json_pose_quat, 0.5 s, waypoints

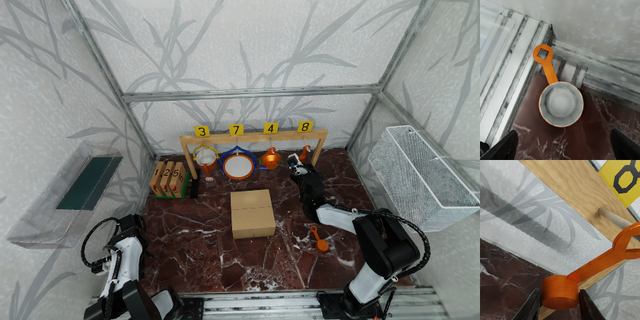R 492 -212 212, 99 -14 -3, -9 -77 63, 35. L 123 477 74, -19 49 -85, 92 38 1, 90. Camera -54 50 869, 65 1 -76, -2 -100 -3
{"right": {"position": [0.492, -0.212, 0.212], "rotation": [0.278, 0.692, 0.191, 0.638], "gripper": 0.035}, "left": {"position": [0.123, 0.477, 0.074], "rotation": [0.223, -0.533, -0.801, -0.155], "gripper": 0.090}}

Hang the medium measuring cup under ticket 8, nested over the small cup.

{"right": {"position": [0.466, -0.210, 0.211], "rotation": [0.278, 0.695, 0.192, 0.634], "gripper": 0.048}, "left": {"gripper": 0.091}}
